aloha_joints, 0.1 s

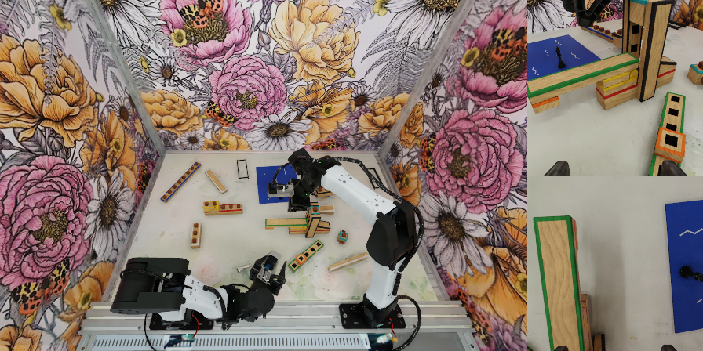R joints 32 109 100 -66 -12 -56, 342 -54 148, 11 31 -95, 99 -3 10, 56. L joints -89 87 19 45 -57 -20, 145 3 106, 85 -49 -21, -50 -87 0, 54. Camera -124 54 866, 64 -1 -77, -1 -100 1
[-1.558, 1.524, 0.324, 0.790, -0.999, -0.344, 0.58, 0.550, 1.909, 1.746, -1.144, -0.213, -0.983, 0.60]

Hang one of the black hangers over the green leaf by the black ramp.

[-1.558, 1.524, 0.324, 0.790, -0.999, -0.344, 0.59, 0.411, 1.896, 1.831, -1.023, -0.371, -0.951, 0.58]
